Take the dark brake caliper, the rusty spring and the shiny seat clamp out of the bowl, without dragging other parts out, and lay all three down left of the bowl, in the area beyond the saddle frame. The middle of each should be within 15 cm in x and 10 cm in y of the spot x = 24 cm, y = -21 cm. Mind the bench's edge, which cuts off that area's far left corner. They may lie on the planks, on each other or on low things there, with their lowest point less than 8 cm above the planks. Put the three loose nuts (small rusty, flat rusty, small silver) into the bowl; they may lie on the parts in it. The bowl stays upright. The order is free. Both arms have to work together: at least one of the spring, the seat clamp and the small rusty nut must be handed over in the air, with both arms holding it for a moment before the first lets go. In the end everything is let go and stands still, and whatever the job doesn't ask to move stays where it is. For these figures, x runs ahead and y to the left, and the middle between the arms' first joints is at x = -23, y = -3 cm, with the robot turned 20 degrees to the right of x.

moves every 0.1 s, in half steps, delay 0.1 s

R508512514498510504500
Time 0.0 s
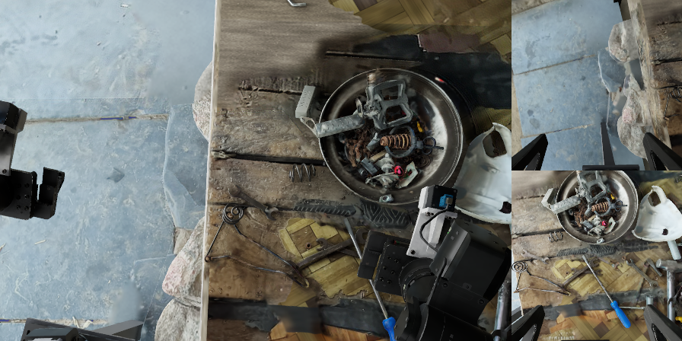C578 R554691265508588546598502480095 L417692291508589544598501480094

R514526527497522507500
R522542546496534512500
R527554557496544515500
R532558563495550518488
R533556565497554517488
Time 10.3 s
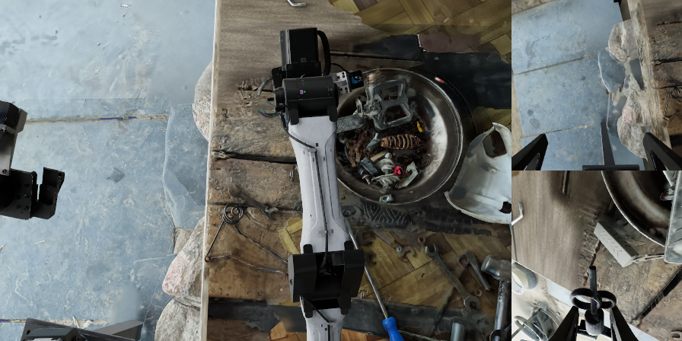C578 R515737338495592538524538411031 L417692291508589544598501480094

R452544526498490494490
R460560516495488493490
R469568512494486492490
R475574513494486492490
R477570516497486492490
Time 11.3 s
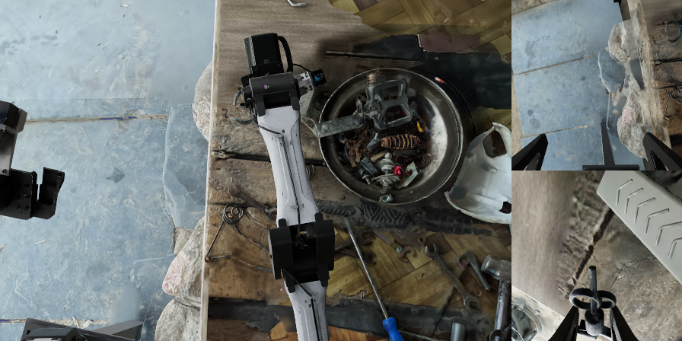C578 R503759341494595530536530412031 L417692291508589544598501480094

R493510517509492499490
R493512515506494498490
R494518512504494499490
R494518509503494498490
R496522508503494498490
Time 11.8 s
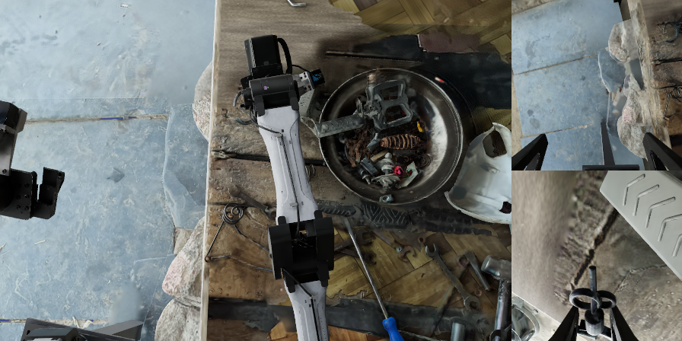C578 R503761343494595531537531413031 L417692291508589544598501480094

R496524505503496498517
R495522503502496499517
R495510506503496498515
R494498509506496498500
R496498508504496499500
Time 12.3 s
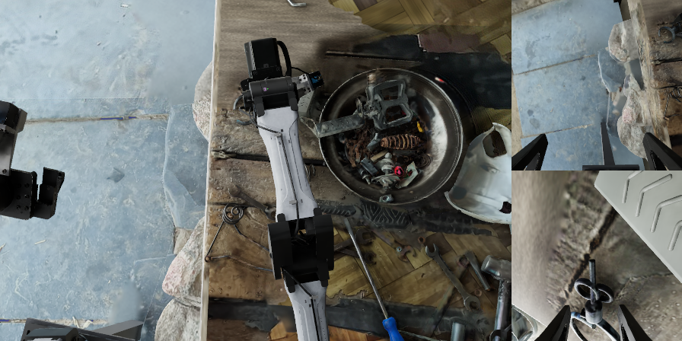C578 R503764342494595531538531413046 L417692291508589544598501480094

R495498506
R497500502
hold
hold
hold
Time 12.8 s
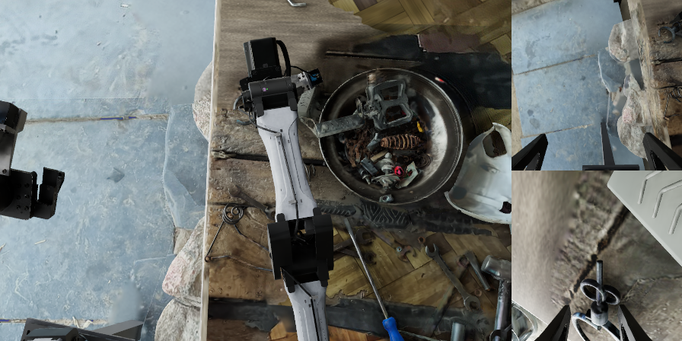C578 R502764344494594532539532414046 L417692291508589544598501480094

hold
hold
R502474489
R503446481
R511422453496500498500
R518398431496500498500
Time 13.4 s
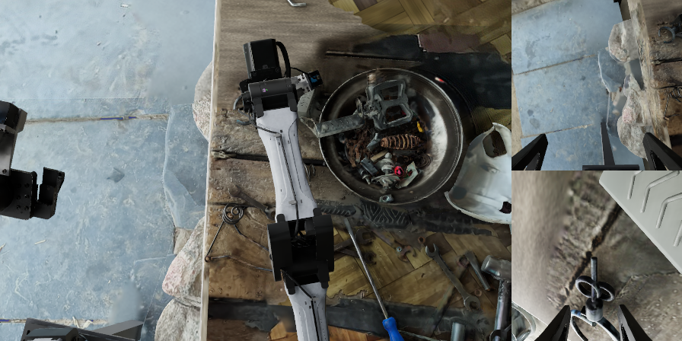C578 R502763342494595531540531414046 L417692291508589544598501480094

R525412417493500497495
R529436416494500499495
R532468419492500499500
R534492420489500498494
R533494425492502499494
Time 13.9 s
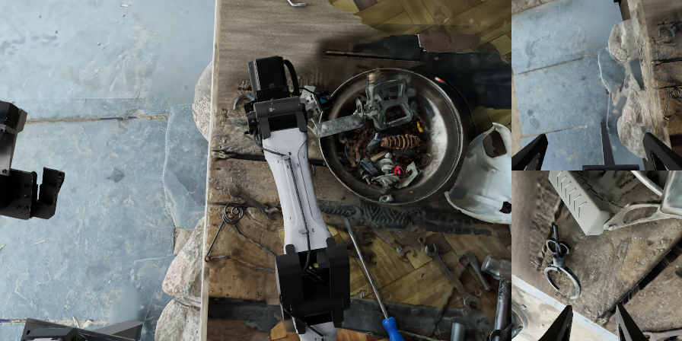C578 R506751323495597524542524412041 L417692291508589544598501480094

R537490428494502499500
R537484430496502501494
R537484430497502500494
R534488430494502499500
R533494425493502500493
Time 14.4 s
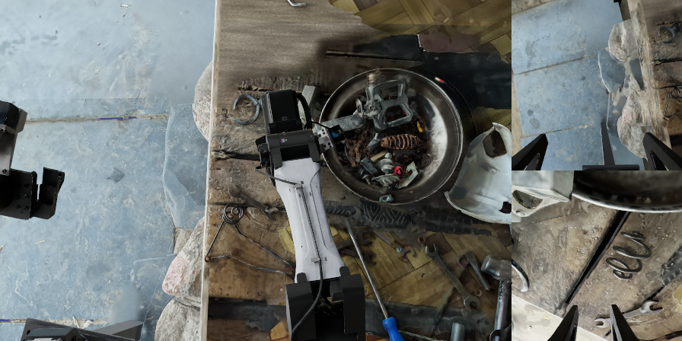C578 R512752306497599516542516411032 L417692291508589544598501480094

R535496427492502499493
R537500423490502500500
R535502422490502500500
R535504422490500500500
R534506423490500500500
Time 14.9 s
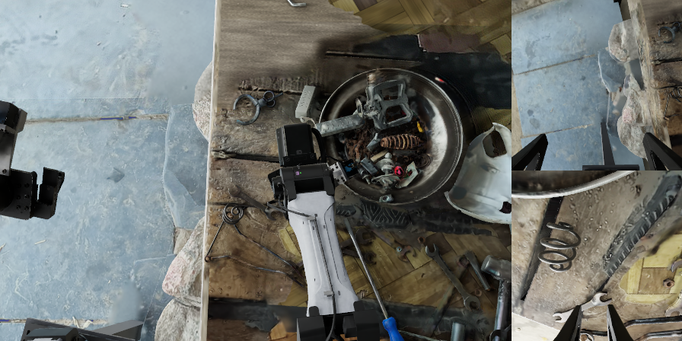C578 R518753289498600509543509410025 L417692291508589544598501480094

R532510427492500499500
R528514432492502499500
R525514441492502499500
R524510454494502499500
R519506472
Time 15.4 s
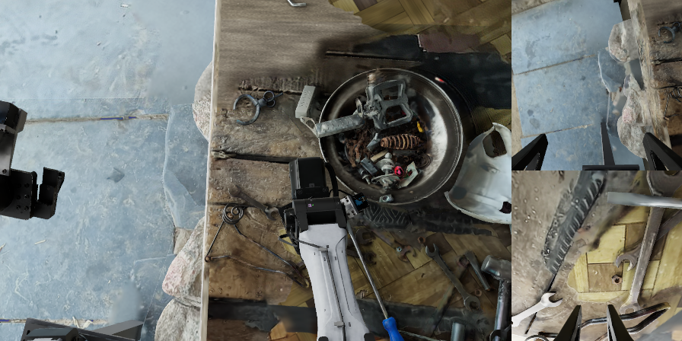C578 R522756274499600502543502410025 L417692291508589544598501480094

R516510484
R511514492497502500500
R511518495
R509518496
R510522493
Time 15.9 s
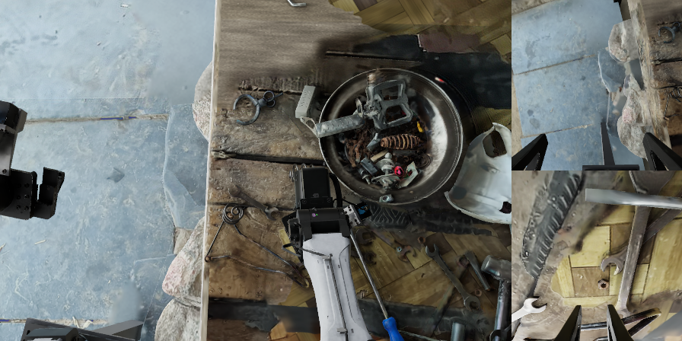C578 R524759271499600502544502410025 L417692291508589544598501480094

R510524493
R510524493494504499500
R510522493494504499500
R510520493494504499500
R510516493492504499500
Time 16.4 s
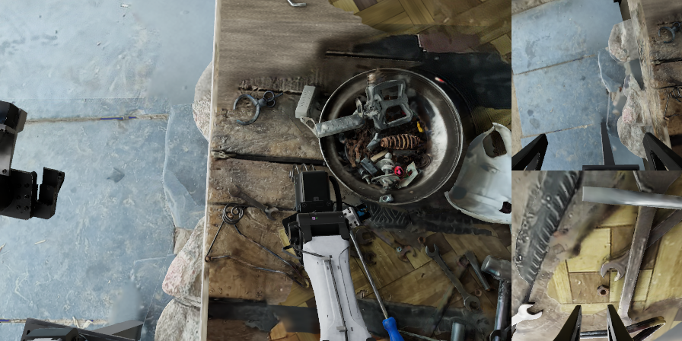C578 R524761270499600503544503410025 L417692291508589544598501480094

R510514493492504499500
R510512493492504499500
R510510493494504499500
R510510493494504499500
R508508494494502499500
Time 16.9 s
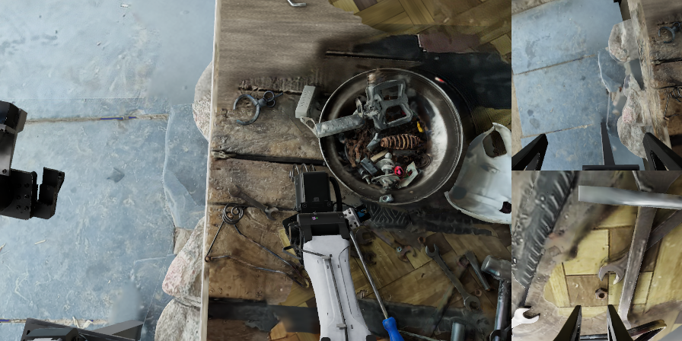C578 R524762270499600502543502410025 L417692291508589544598501480094

R504506495
R502502496
hold
hold
hold
hold
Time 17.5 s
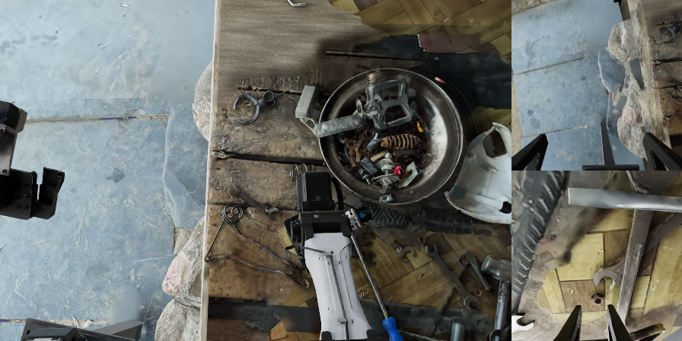C578 R525763269499600500543500410025 L417692291508589544598501480094

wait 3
R500498503
R501498504
R502512503
R505526504
R505530504
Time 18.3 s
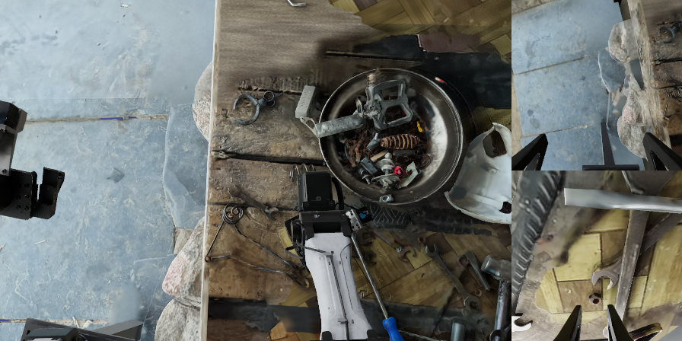C578 R525763269499600500543500410025 L417692291508589544598501480094

R503534500
R500530497
R499526496
R499522496500500500490
R499524496500500500491
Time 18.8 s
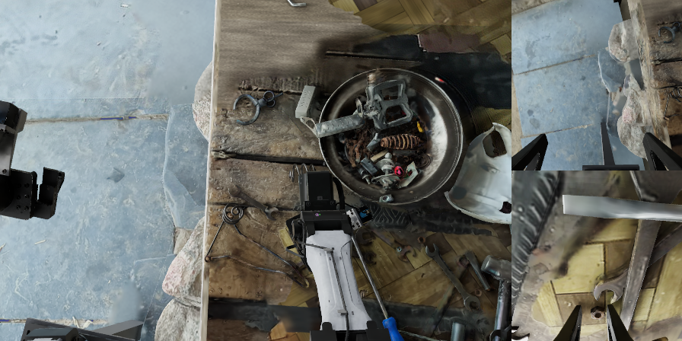C578 R526766270499600500543500410025 L417692291508589544598501480094

R500522493497500500480
R499520488497500500484
R499522488496500501490
R501524487496500501490
R501506487496500501490
R499490488
R499466488
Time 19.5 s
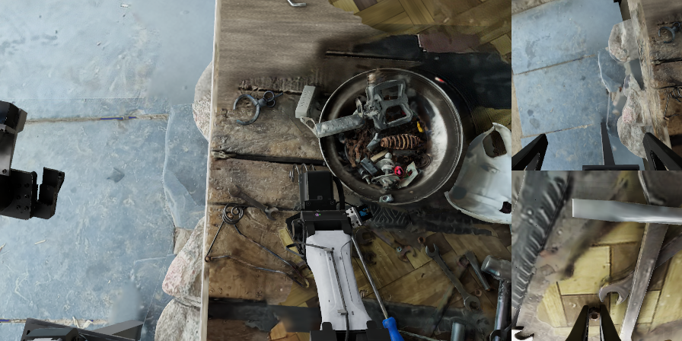C578 R526766271499600501543501410012 L417692291508589544598501480094

R500442490
R499432496
R499432496
R499456488
R498476487
